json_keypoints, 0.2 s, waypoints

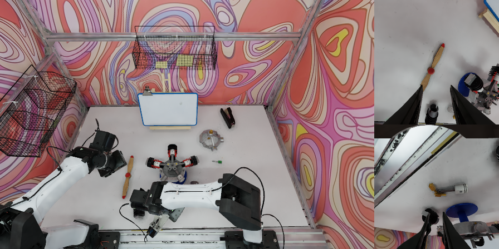R 117 -3 72, 25 -15 -96, 59 80 3, 21. L 271 233 125, 36 -10 -93, 45 -85 27, 48. Camera -124 -58 881, 64 0 -77, -1 -100 0
{"right": {"points": [87.5, 15.5, 186.9, 104.9, -19.1, 71.4, 129.4, 14.1, 72.5]}, "left": {"points": [227.7, 244.4, 236.2, 286.2, 203.8, 133.9, 255.7, 261.4, 116.0]}}

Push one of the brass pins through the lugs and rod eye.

{"right": {"points": [65.5, 10.5, 178.4, 93.2, -19.8, 63.7, 107.0, 19.5, 64.2]}, "left": {"points": [227.9, 243.8, 236.7, 286.6, 203.7, 134.3, 255.4, 260.8, 116.3]}}
